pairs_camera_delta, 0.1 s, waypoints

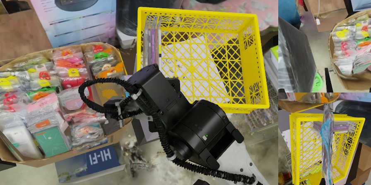R 39 2 636, -10 -28 96, -9 -95 -29, 1. L -490 -19 622, -5 -15 99, 100 -3 5, 94. Camera 911, 7 -30 -95

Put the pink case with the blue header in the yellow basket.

R: position x=+57 y=-7 z=-17 rotation rx=+6.8 ry=+1.1 rz=+3.2 grip=-1 | L: position x=+0 y=+0 z=+0
